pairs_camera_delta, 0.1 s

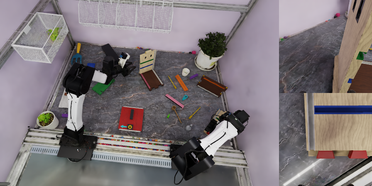R 395 213 817, 12 36 93, 74 59 -33, 43. L -49 -186 1023, 82 -33 47, 55 69 -48, 41. Camera 888, 2 -50 -87

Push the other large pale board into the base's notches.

R: position x=+3 y=+3 z=+15 rotation rx=+0.1 ry=+0.0 rz=+0.0 grip=+1 | L: rotation rx=+0.0 ry=+0.1 rz=+0.1 grip=+1
